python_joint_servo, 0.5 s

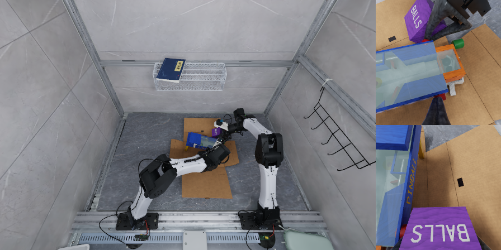R joints 5 133 109 -51 -49 -74, 483 -133 80, 10 77 -63, 99 -10 4, 58. L joints -60 118 82 -12 -31 -18, 346 -100 93, 73 -24 -64, -41 -90 -14, 0. Camera -114 64 889, 64 -1 -77, 0 -100 1
right.servo_j([0.096, 2.329, 1.909, -0.896, -0.861, -1.298])
right.gripper.move(0.058)
left.servo_j([-1.050, 2.052, 1.437, -0.214, -0.534, -0.322])
left.gripper.move(0.000)

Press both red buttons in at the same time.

right.servo_j([0.104, 2.332, 1.905, -0.899, -0.855, -1.287])
right.gripper.move(0.047)
left.servo_j([-1.040, 2.093, 1.449, -0.194, -0.532, -0.315])
